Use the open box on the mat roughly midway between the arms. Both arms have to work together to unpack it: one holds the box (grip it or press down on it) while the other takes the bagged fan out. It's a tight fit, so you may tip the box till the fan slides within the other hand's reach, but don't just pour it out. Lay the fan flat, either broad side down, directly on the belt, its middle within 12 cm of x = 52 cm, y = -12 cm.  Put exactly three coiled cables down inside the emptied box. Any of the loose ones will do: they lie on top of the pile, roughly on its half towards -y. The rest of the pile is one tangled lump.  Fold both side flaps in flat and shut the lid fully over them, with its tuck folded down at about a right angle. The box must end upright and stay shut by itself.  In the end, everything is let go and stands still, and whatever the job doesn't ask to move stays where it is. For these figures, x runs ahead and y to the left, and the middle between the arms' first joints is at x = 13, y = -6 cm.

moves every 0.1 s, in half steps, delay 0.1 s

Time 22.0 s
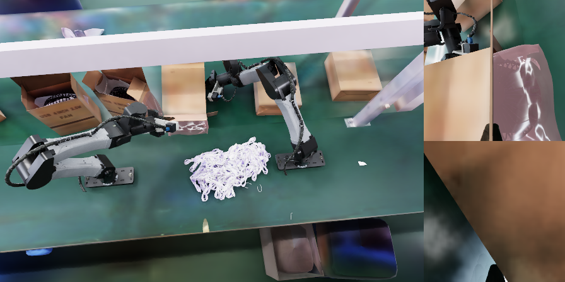C567 R480756428409541494459410517000 L457723371571553547501565424002

R539492496495512487500 L496436558487490491498
R561480514493510489500 L496436560489490491498
R554478520493508491500 L497446546495490491498
R562454525496510498500 L494454542492490495498
R568434523498512500500 L490462539488490497498
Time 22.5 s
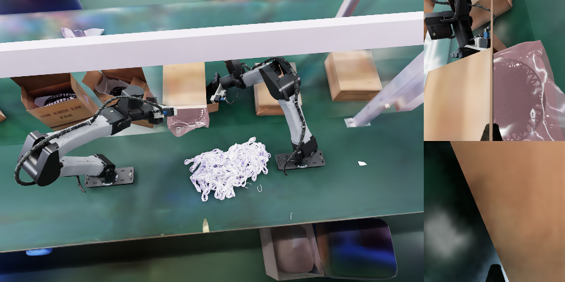C567 R485755425411545494455413522000 L457717378573553543504559419002

R564434525500512500500 L490466537488490499498
R554416520503514506500 L487472529492486499498
R547414511503514508500 L486484519496486502498
R548422503499516508500 L487488513496486502498
R543448515498518504500 L490482519500486500498
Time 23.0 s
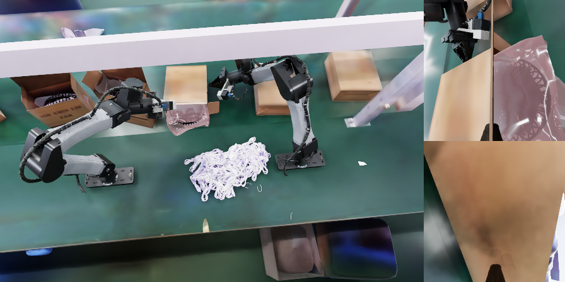C567 R492740423408539496461410521000 L457715380575555538503555416002

R540464518496520502500 L490480519500484500498
R542474522494520499500 L490480519500484500498
R544476523494522497500 L490480521500484500498
R541472526496522498500 L490482519502486500498
R539474528498520498500 L490486517502488500498
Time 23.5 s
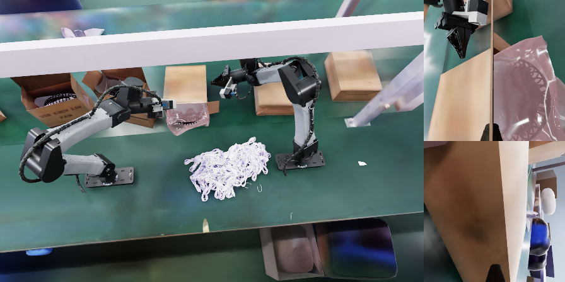C567 R494733420406535498465409523000 L457713381574555539505554416002

R537482530496520498500 L491492513502490502498
R537488530496520498500 L493494509502494502498
R537490528496520496500 L493496505
R535488528496520496500 L496498502
R535486530498520496500
